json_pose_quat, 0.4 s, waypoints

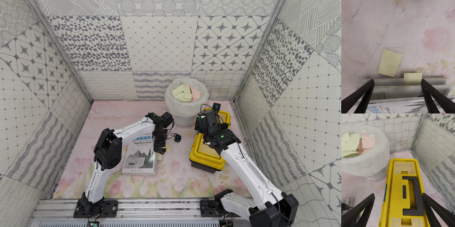R 327 -263 273, 77 -27 -58, -32 -95 2, 93. L 315 -15 64, -4 -14 -99, -100 6 3, 94. Camera -113 -58 887, 63 0 -77, -1 -100 0
{"right": {"position": [0.327, -0.263, 0.273], "rotation": [0.083, 0.879, -0.138, 0.449], "gripper": 0.093}, "left": {"position": [0.315, -0.015, 0.064], "rotation": [0.062, 0.684, -0.726, 0.035], "gripper": 0.094}}

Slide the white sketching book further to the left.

{"right": {"gripper": 0.094}, "left": {"position": [0.318, 0.001, 0.040], "rotation": [0.029, 0.690, -0.722, 0.031]}}
